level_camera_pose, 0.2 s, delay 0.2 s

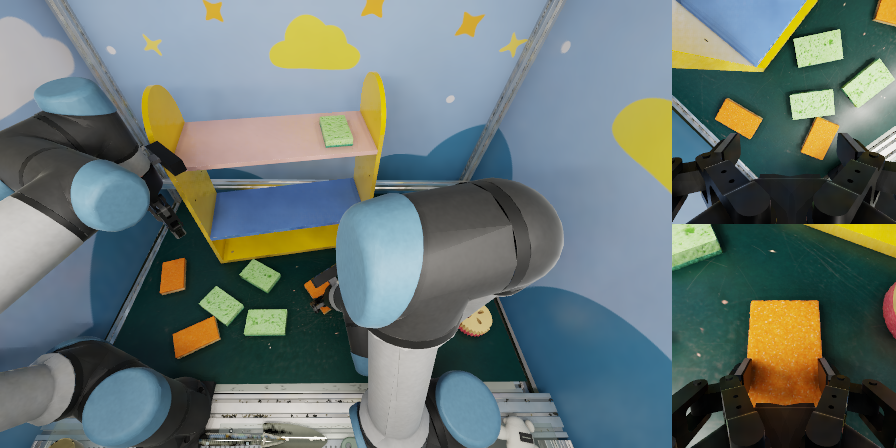R -19 779 349, -30 87 40, 81 1 59, 56. L -368 472 381, 0 100 2, 77 1 -64, 85. Camera 800, 1 78 63, 100 -2 0
R495695337470587540581501559056 L408618345500600502577501436085

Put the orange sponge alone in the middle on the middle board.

R497674344472584546585500553016
